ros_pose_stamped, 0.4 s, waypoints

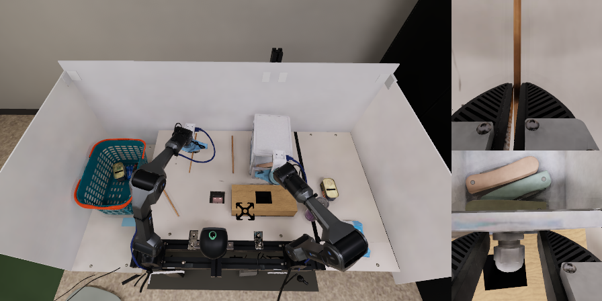R 268 -199 303, 43 -1 -90, -9 -100 -3, 48. L 454 163 226, 34 -2 -94, -6 -100 0, 6. Camera -193 -8 1178, 56 1 -83, 1 -100 0
right_pose: {position: {x: 0.2681, y: -0.1987, z: 0.3029}, orientation: {x: -0.974, y: 0.049, z: -0.222, w: 0.005}}
right_gripper: {position: 0.0484}
left_pose: {position: {x: 0.4543, y: 0.1630, z: 0.2259}, orientation: {x: 0.984, y: -0.029, z: 0.175, w: 0.004}}
left_gripper: {position: 0.0058}

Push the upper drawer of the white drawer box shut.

right_pose: {position: {x: 0.3280, y: -0.1987, z: 0.3071}, orientation: {x: -0.973, y: 0.040, z: -0.229, w: 0.015}}
right_gripper: {position: 0.0499}
left_pose: {position: {x: 0.4543, y: 0.1630, z: 0.2259}, orientation: {x: 0.984, y: -0.027, z: 0.174, w: 0.006}}
left_gripper: {position: 0.0000}
